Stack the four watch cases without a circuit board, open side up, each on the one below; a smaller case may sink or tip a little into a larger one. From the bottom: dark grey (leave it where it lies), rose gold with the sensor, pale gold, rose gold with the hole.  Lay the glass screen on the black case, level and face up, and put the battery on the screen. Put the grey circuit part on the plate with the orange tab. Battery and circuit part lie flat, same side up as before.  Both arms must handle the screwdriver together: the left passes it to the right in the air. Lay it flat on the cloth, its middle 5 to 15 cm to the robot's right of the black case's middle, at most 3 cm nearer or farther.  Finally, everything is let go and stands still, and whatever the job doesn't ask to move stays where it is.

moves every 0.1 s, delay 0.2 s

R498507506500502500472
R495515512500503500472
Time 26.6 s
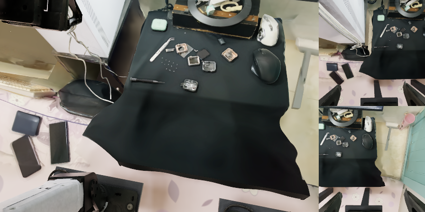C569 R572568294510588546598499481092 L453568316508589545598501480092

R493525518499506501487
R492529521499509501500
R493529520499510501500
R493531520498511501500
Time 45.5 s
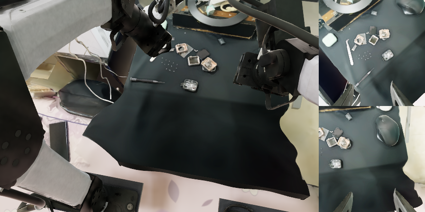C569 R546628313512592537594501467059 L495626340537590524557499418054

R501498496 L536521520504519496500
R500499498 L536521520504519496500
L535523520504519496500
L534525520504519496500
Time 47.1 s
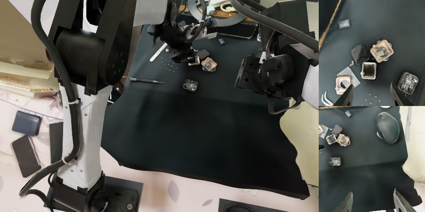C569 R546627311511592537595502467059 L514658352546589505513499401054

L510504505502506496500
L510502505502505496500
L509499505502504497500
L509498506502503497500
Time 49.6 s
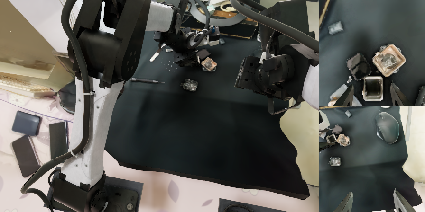C569 R546627311511592537594502467059 L518668355550586504506502400054

L499507499
L499505499
L500502499
hold
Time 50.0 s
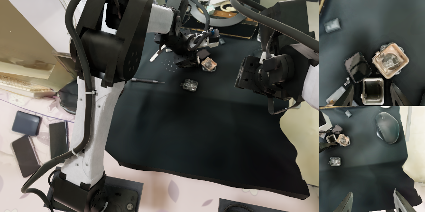C569 R546627311511592537594502467059 L518670354550587504506501400054

hold
L499502499499499500495
L499503499499499500495
L499503499499499500492
L499502499499499500492
L499502499499499500492
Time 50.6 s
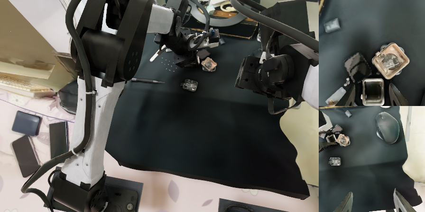C569 R546627311511592537594502467059 L518671354550587504505501400046

L499501499499499500492
L499501499499499500492
L499501499500499500492
L499501499500500500492
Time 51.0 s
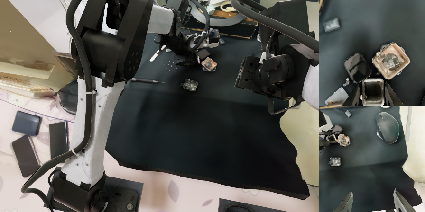C569 R546627311511592537594502467059 L518671354550587504506501400033

L499502497499500501492
L498502497499500501495
L498502497499500501495
L501481504503500499506
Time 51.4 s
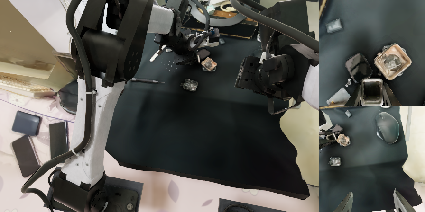C569 R546627311511592537594502467059 L518670355550586505506502400032

L505461511507500497500
L504447510507500497500
L504433509507500497500
L512436498505498499500
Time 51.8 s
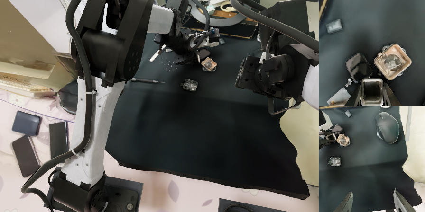C569 R546627311511592537594502467059 L518668355550586505506502400032

L519448488502497500500
L520464482499496502500
L515484483498496502500
L508494490499495502500
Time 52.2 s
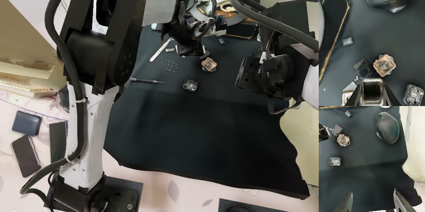C569 R546627311511592537594502467059 L524655352551586505507502400032

L503497495500495502500
L504496498501496501500
L504497498501497501500
L504498498
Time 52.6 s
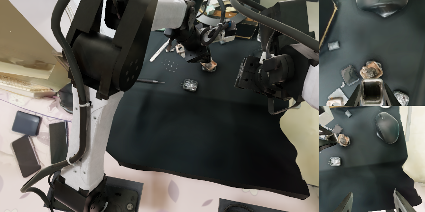C569 R546627311511592537594502467059 L526657348549587503510498401032

L503500498501498502500
L502502497
L502504497
L501505497500498502500
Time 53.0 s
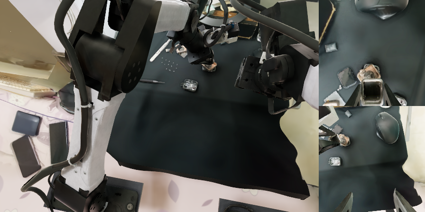C569 R546627311511592537594502467059 L528658347549587503512497401032

L499504498
L498503499
L498503499
L497503499
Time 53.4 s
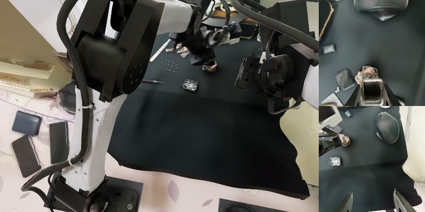C569 R546627311511592537594502467059 L529658346549587503513497401032

L497503499
L498503499
hold
hold
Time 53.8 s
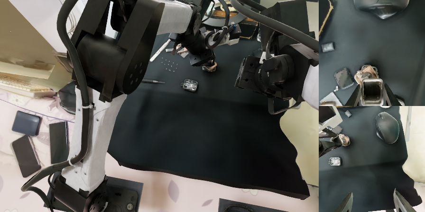C569 R546627311511592537594502467059 L528659346547588504513497401032

hold
hold
hold
hold
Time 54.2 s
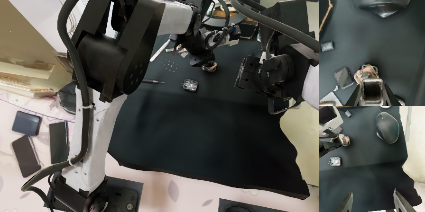C569 R546627311511592537594502467059 L528659346547588504513497401032

L503502505503500498500
L506506509505500497500
L505507507503500498500
L502512502
L501513501
L501511502
